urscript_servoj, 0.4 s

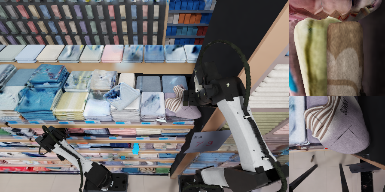R joints 15 78 99 -83 8 14, 281 -179 551, 48 -2 -88, -2 -100 1, 93. L joints 60 167 75 87 45 -86, 361 623 154, 96 26 -7, 7 1 100, 44. Camera -122 37 1072, 63 2 -77, 3 -100 0
servoj([0.2600, 1.3601, 1.7278, -1.4540, 0.1421, 0.2500]) # right
rq_move(0) # right
servoj([1.0483, 2.9230, 1.3140, 1.5124, 0.7880, -1.4949]) # left
rq_move(135) # left

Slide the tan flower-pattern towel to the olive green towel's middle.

servoj([1.0484, 2.9240, 1.3168, 1.4781, 0.7884, -1.4982]) # left
rq_move(147) # left
